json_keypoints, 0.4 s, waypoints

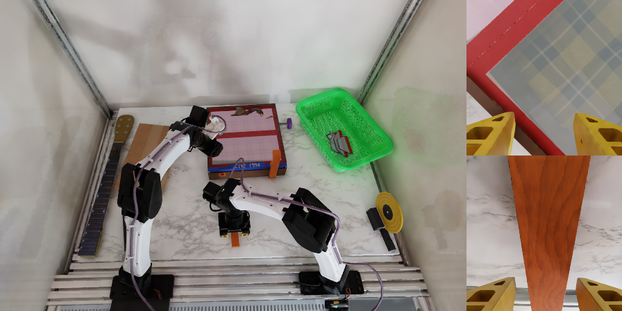R 156 4 40, -27 -1 -96, 7 -100 -1, 44. L 482 79 101, 33 -35 -88, -67 -74 4, 40. Camera -104 1 986, 52 0 -85, -2 -100 -1
{"right": {"points": [188.4, 5.2, 155.3, 154.4, 36.1, 39.9, 158.5, -27.6, 39.3]}, "left": {"points": [442.1, 120.7, 206.6, 462.0, 56.7, 102.7, 502.0, 100.9, 100.2]}}

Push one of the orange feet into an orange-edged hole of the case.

{"right": {"points": [188.4, 5.1, 155.3, 154.2, 35.9, 39.9, 158.4, -28.0, 39.4]}, "left": {"points": [457.6, 135.2, 217.6, 499.8, 77.0, 117.1, 530.2, 128.5, 117.8]}}
